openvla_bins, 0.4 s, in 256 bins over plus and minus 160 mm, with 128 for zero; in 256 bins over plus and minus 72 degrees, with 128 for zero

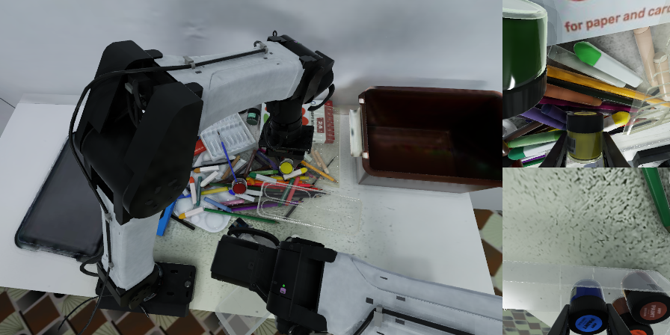R 53 201 473, 1 35 94, 71 -66 24, 33. L 81 -11 548, 13 60 79, 96 12 -25, 32. Camera 557, -5 -37 -93

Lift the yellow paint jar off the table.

132 120 135 128 132 133 68 128 128 128 128 128 128 71
